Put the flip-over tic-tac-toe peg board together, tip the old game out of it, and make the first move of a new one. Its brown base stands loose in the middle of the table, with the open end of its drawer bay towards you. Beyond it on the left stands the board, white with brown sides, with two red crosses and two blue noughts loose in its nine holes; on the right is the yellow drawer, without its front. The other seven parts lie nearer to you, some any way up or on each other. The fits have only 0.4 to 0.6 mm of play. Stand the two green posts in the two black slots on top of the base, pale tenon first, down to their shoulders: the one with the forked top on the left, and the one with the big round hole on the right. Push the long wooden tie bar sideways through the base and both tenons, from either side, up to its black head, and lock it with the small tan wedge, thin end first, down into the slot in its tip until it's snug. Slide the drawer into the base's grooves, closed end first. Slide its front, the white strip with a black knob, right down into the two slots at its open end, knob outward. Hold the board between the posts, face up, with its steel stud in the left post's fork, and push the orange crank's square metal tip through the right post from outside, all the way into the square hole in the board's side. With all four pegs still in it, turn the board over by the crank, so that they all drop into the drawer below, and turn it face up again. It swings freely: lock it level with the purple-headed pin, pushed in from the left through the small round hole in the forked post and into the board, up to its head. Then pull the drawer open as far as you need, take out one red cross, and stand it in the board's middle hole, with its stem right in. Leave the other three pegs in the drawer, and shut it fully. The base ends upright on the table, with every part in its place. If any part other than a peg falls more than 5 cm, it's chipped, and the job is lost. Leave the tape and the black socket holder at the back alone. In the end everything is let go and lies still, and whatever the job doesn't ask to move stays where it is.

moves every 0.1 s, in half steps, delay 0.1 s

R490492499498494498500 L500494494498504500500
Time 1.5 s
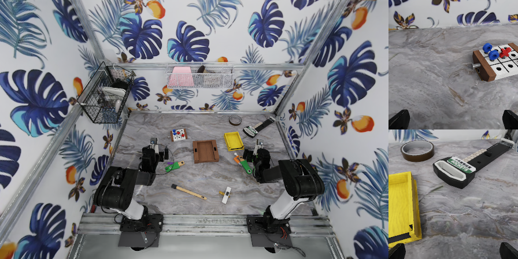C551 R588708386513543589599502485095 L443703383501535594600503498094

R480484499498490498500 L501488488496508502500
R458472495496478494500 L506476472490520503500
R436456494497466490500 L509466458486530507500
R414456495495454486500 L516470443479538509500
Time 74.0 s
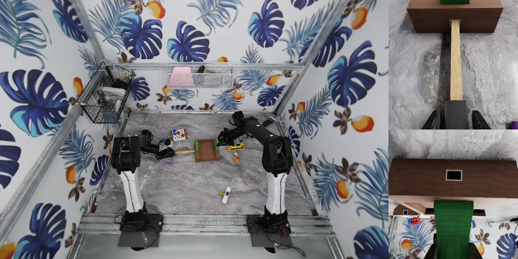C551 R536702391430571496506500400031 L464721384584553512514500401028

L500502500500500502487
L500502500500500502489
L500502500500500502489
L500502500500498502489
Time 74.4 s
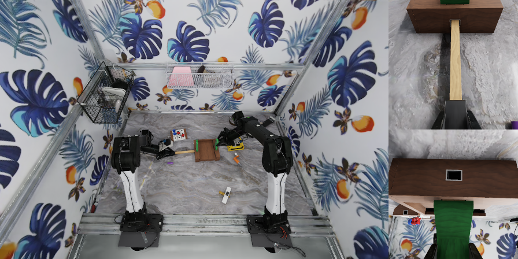C551 R536702391430571496506500400031 L464721384584553512514500401020

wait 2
L502500500
L504500502500502502490
L502498502
L500498504
L498496506500502504490
L496496506
L494496506
L492498505
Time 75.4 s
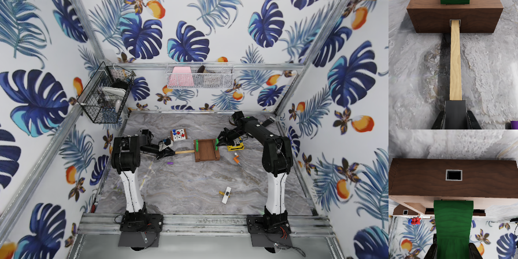C551 R536702391430571496506500400031 L464721384584553511513499401020

L494498504
L494498504
L494500504
L496500504
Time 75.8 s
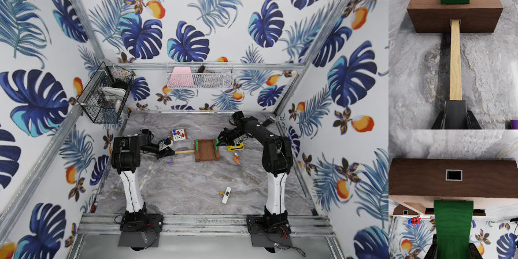C551 R536702391430571496506500400031 L463721384584554511513500401020

L496500502
L496500502
L496500502
L496500502
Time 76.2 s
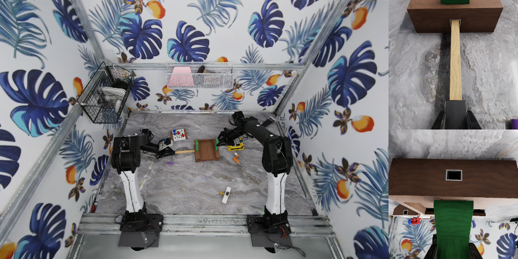C551 R536702391430571496506500400031 L463720384584554510512500401020

hold
hold
hold
hold
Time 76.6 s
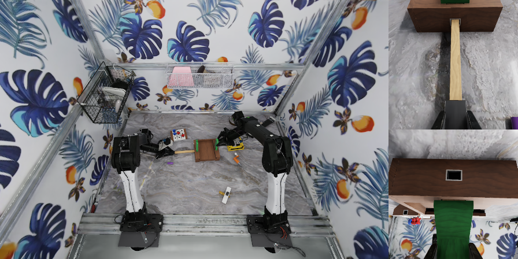C551 R536702391430571496506500400031 L463720384584554510512500401020

hold
L504500500
L508502501
L512502501
L518500503
L522502503
L526502506
L522502503
L520502503
L520502503
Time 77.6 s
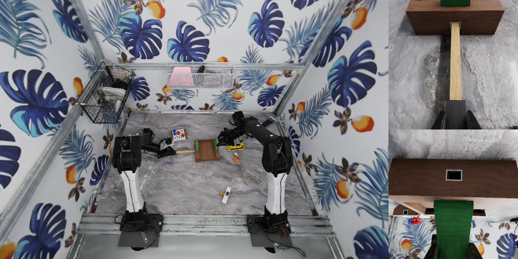C551 R536702391430571496506500400031 L465720385584554510512499401020

L520502501
L520500503
L514500501
L512500501
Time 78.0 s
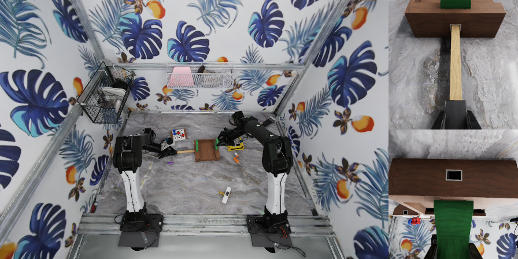C551 R536702391430571496506500400031 L467721385584554509512498401020

L510500501
L510500501
L510500503
L508498503
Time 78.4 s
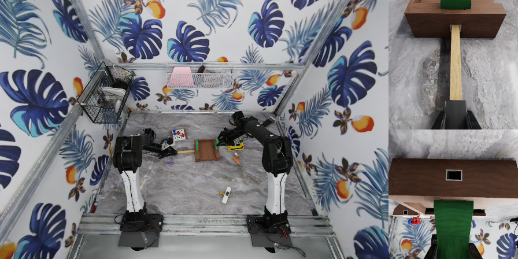C551 R536702391430571496506500400031 L467721385584553510513498401020

L508498503
L508496503
L508496503
L508496503
L508496503
L508498503
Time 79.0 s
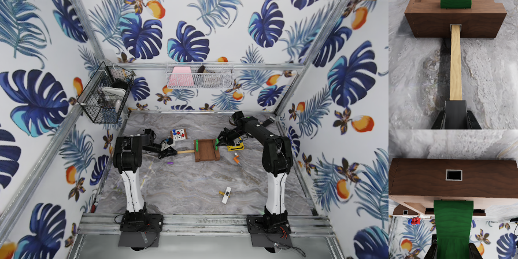C551 R536702391430571496506500400031 L467721385584553510513499401020

L508496503
L508500501
L508502501500500502490
L514502501
L522500503
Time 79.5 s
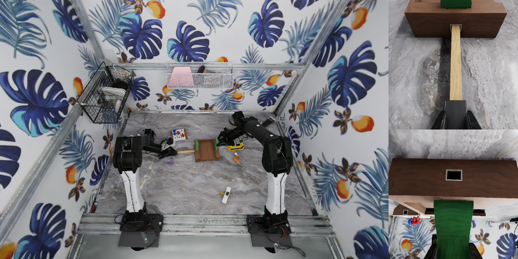C551 R536702391430571496506500400031 L467721385584553510513499401020

L530500504
L538500504
L546500505
L554498507
